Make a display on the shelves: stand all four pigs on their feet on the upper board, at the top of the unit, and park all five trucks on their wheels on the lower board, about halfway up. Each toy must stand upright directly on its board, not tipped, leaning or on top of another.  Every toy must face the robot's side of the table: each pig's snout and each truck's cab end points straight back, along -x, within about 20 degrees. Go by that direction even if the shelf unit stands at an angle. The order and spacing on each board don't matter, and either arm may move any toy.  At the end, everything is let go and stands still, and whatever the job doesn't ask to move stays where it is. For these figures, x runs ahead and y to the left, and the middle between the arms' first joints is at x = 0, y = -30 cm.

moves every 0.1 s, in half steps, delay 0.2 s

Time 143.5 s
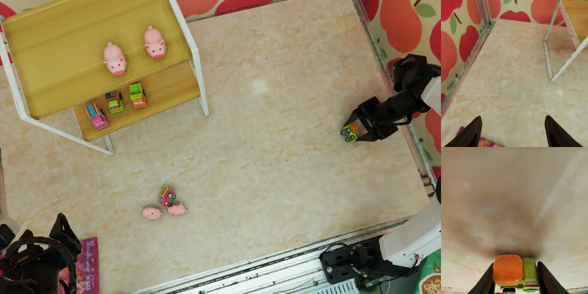C580 R588690295466592482546500411046 L409647238466558574590498543070

R507454496498498491500
R515436513507498483500
R514440539520488466500
R507450554529482450500
R486462571538474434500
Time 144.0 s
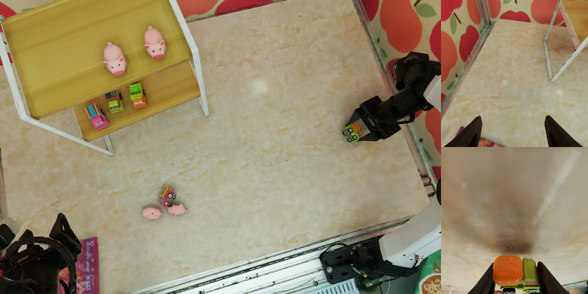C580 R589685296470594483548499412046 L409647238466558574590498543070

R472466592549470424500
R456452610564472423500
R449436621576478424500
R437422619586484431500
R428414615591488435500
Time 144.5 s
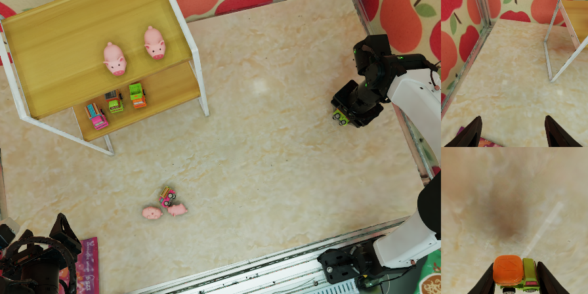C580 R577681309510599506568497427046 L409647238466558574590498543070

R413436594590492438500
R405456579589494442500
R396486543585494443500
R391512517582496444500
R388534483573494448500
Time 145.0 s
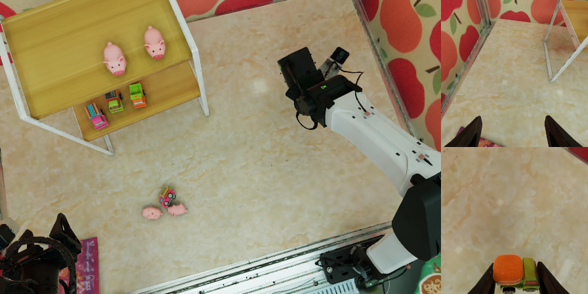C580 R557674320534580549580502440046 L409647238466558574590498543070

R384536461567494455500
R394508470558496471500
R402486485554500486500
R426476506544504498500
R441476516538508505500
